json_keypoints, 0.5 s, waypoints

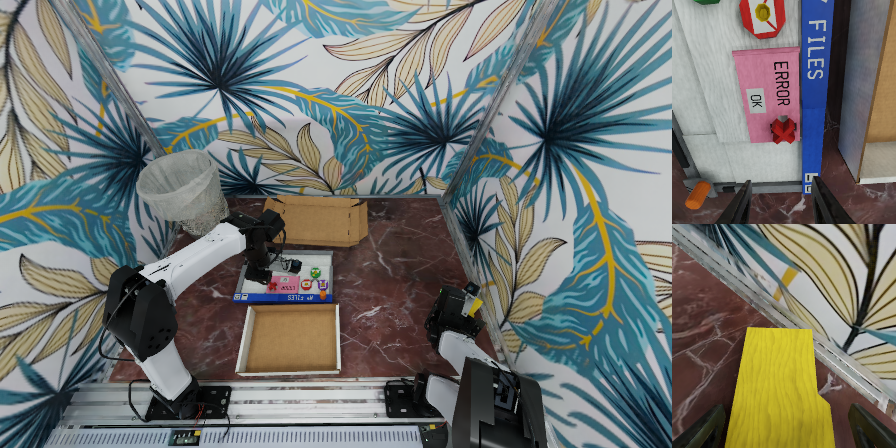R 224 -472 37, 41 -71 -58, -77 -61 20, 89. L 309 137 104, 0 1 -100, -100 9 0, 41. Camera -38 -64 798, 62 -1 -78, -1 -100 1
{"right": {"points": [174.5, -387.0, 106.4, 265.8, -438.4, 26.4, 182.1, -505.1, 48.2]}, "left": {"points": [309.2, 136.7, 224.1, 278.9, 140.1, 104.1, 340.1, 134.6, 104.2]}}

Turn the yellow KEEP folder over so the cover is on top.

{"right": {"points": [172.6, -385.8, 94.9, 264.6, -438.9, 16.8, 179.3, -504.5, 37.8]}, "left": {"points": [309.3, 136.4, 223.4, 278.7, 140.3, 103.4, 340.4, 135.3, 103.5]}}
